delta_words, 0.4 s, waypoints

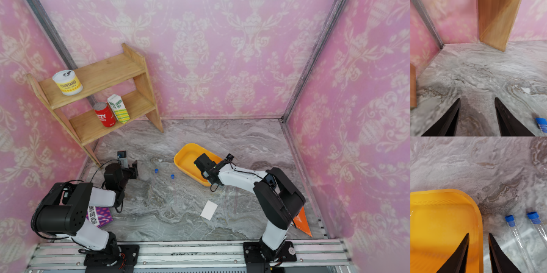R 61 821 435, 15 85 51, 80 20 -57, 32. L -376 802 492, -7 39 92, 100 5 5, 57. Camera 870, 0 77 64, 100 0 0

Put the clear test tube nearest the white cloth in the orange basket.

R right 3 up 37 near 20 tipnear 3 ccw 2 tipright 1 open 2 L right 112 up 27 near 56 tipnear 23 ccw 3 tipright 5 close 22
